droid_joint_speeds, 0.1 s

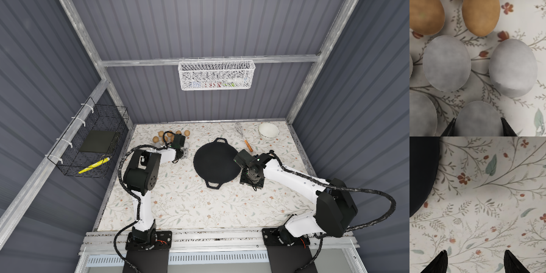R joints 37 83 58 -60 10 56, 223 -174 101, 18 -9 -98, -34 -94 2, 55. L joints -17 117 68 -8 -10 -13, 465 196 23, 57 1 -82, -1 -100 -2, 41. Camera -132 45 890, 64 0 -77, -2 -100 -2

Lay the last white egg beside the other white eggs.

[0.00, 0.00, 0.00, 0.00, 0.00, 0.00, 0.40, 0.00, 0.01, 0.00, 0.01, -0.01, 0.00, 0.61]
